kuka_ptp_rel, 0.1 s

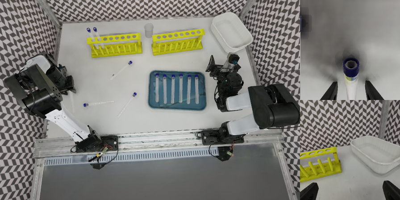R joints 3 91 10 76 10 5, 361 -319 139, 99 -13 -10, -14 -99 -7, 92. L joints 28 115 76 -60 -3 14, 277 461 15, -18 -4 -98, 22 -98 0, 42. Camera -46 52 836, 30 -2 -95, -6 -100 0

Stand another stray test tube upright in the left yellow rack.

L: PTP_REL {A1 0.05, A2 -0.11, A3 -0.18, A4 -0.15, A5 -0.16, A6 -0.31}
L: GRIP(42.3)
